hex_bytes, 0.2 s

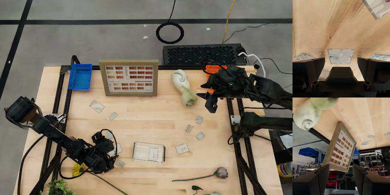R 218 797 382, -67 67 32, -43 0 -90, 36. L -173 1035 183, 57 78 27, -41 -1 91, 63. Camera 1047, -1 91 40, 100 1 0

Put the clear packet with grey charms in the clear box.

8008008008008008008C08077FF80B8087FE809B78
